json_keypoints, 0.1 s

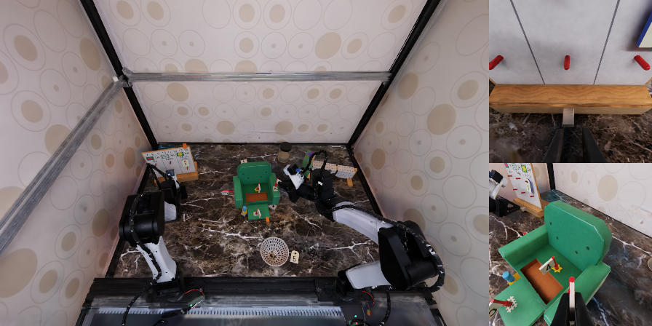R 364 -99 161, 59 71 -39, 77 -64 -2, 3. L 433 382 43, 86 19 -47, 21 -98 -1, 20. Camera -123 63 884, 64 -1 -77, -1 -100 1
{"right": {"points": [293.2, -183.9, 207.5, 355.0, -91.2, 161.4, 372.7, -106.0, 161.1]}, "left": {"points": [329.9, 358.9, 99.6, 437.6, 362.3, 43.2, 429.2, 401.2, 43.6]}}

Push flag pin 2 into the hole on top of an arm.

{"right": {"points": [293.3, -183.9, 205.5, 356.1, -92.2, 159.3, 371.5, -105.0, 159.1]}, "left": {"points": [329.8, 358.9, 99.5, 437.6, 362.0, 43.1, 429.1, 401.5, 43.4]}}
